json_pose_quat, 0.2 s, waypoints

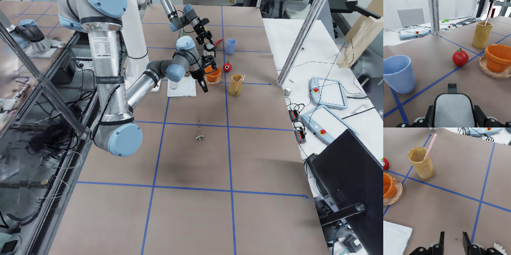R 441 -305 223, 33 11 -94, 31 -95 0, 35. L 473 313 92, 57 -51 -64, -66 -75 1, 73. Camera 410 -1123 1006, -3 57 -82, 100 5 0
{"right": {"position": [0.441, -0.305, 0.223], "rotation": [0.027, -0.972, -0.156, -0.173], "gripper": 0.035}, "left": {"position": [0.473, 0.313, 0.092], "rotation": [0.152, 0.849, -0.318, 0.395], "gripper": 0.073}}

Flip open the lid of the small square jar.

{"right": {"rotation": [0.028, -0.972, -0.156, -0.173]}, "left": {"position": [0.473, 0.313, 0.095], "rotation": [0.143, 0.859, -0.321, 0.371], "gripper": 0.060}}
